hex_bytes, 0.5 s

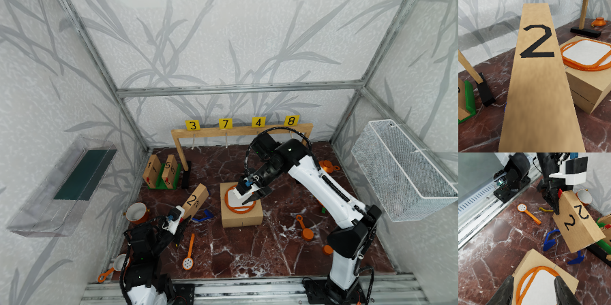R 22 581 301, -67 69 -27, -57 -24 78, 39. L -193 712 289, 47 33 82, 83 14 -54, 28. Camera 869, -2 76 65, 100 3 0

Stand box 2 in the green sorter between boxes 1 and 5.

8008008008008008009316FC56A7749B272F6BFFFF
